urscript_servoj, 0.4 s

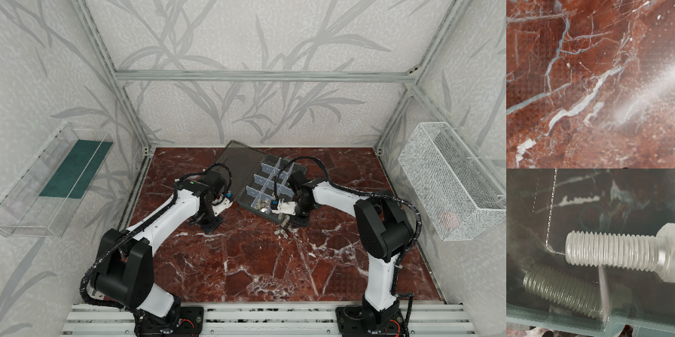R joints 28 114 76 -45 -6 -46, 330 -109 17, 5 15 -99, 97 -26 0, 40. L joints -23 88 65 -61 -3 21, 268 205 108, 12 1 -99, -68 -73 -9, 37. Camera -117 51 886, 63 0 -77, 0 -100 0
servoj([0.4854, 1.9917, 1.3187, -0.7849, -0.1061, -0.8093]) # right
rq_move(144) # right
servoj([-0.4012, 1.5313, 1.1421, -1.0667, -0.0548, 0.3681]) # left
rq_move(155) # left

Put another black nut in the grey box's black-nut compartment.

servoj([0.4868, 1.9858, 1.3114, -0.8029, -0.1067, -0.8074]) # right
rq_move(236) # right
rq_move(152) # left
